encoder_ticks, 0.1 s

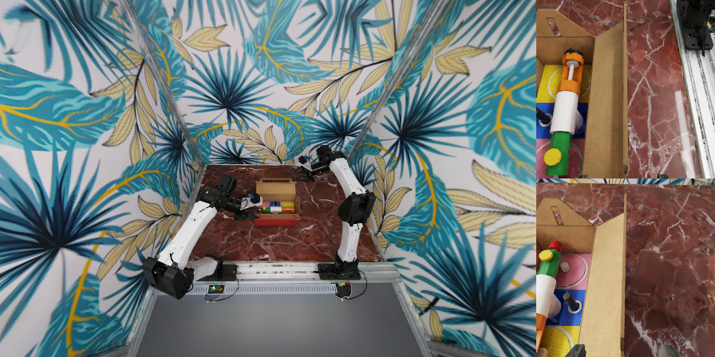R joints 8 120 123 -78 -58 -74, 415 -99 264, 0 86 -50, 100 0 0, 44. L joints -19 70 73 -69 48 60, 194 102 272, 0 -79 -62, -100 0 0, 38. Camera -105 62 890, 63 -2 -78, -1 -100 2
2143,3418,3449,1165,1383,1207,44,1833,2843,2873,1267,2600,2734,38

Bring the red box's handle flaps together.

2169,3385,3367,1272,1395,1262,43,1775,2818,2813,1378,2563,2665,38
